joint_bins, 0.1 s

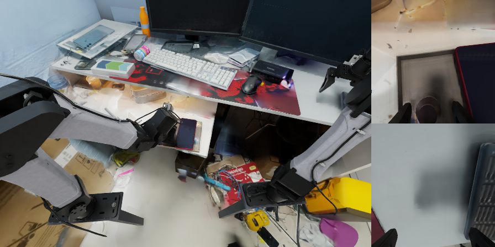R joints -43 114 120 -90 1 -11, 287 -579 211, 8 -6 -100, -53 -85 1, 88. L joints -54 97 38 9 -23 -26, 278 50 33, 66 -24 -71, -35 -94 -1, 51. Camera -89 14 578, 59 -7 -81, -7 -100 3

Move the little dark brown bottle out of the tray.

128 128 128 128 128 128 242 128 128 128 128 128 128 138
